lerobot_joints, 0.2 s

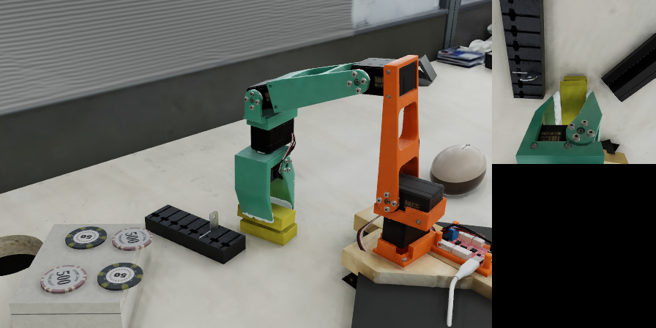R joints 26 -1 14 71 -75, 141 -68 36, -1 -2 -100, -34 -94 2, 28. Camera 20 499 352, 22 -88 -42, -97 -24 -1
{"j1.pos": 26.1, "j2.pos": -0.7, "j3.pos": 13.7, "j4.pos": 70.8, "j5.pos": -75.4, "grip.pos": 33}

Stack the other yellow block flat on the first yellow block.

{"j1.pos": 26.1, "j2.pos": -0.7, "j3.pos": 13.7, "j4.pos": 70.8, "j5.pos": -75.4, "grip.pos": 1}
